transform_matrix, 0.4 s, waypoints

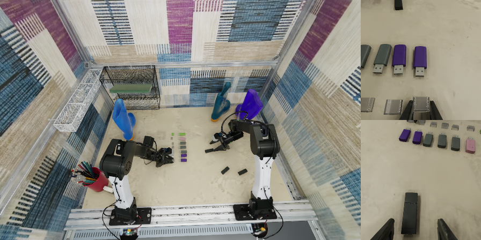R 364 -160 33, -15 81 -56, 98 19 3, 50. L 289 108 13, 0 -84 -54, -100 0 1, 17. Camera -120 53 896, 64 -1 -77, -3 -100 -1
right matrix: -0.130 0.981 -0.147 0.364 0.548 0.194 0.814 -0.160 0.827 0.026 -0.562 0.033; gripper: 0.050
left matrix: 0.010 -1.000 -0.003 0.289 -0.543 -0.003 -0.840 0.108 0.840 0.010 -0.543 0.013; gripper: 0.017

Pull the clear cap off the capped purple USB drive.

right matrix: -0.097 0.981 -0.171 0.355 0.539 0.196 0.819 -0.161 0.837 -0.013 -0.547 0.032
left matrix: 0.011 -1.000 -0.006 0.288 -0.519 -0.001 -0.855 0.109 0.854 0.012 -0.519 0.019; gripper: 0.002
